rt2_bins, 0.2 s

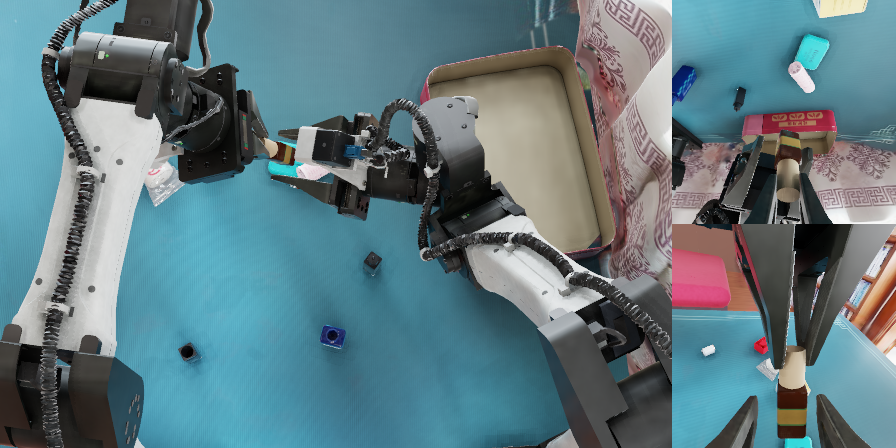R 343 53 170, 26 94 -20, 96 -23 17, 42. L 347 81 205, 3 -47 -88, 100 2 2, 16. Camera 60 19 1058, 23 -1 -97, -6 -100 0

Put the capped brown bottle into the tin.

0 128 128 128 128 129 128 187 128 128 128 128 128 128 254
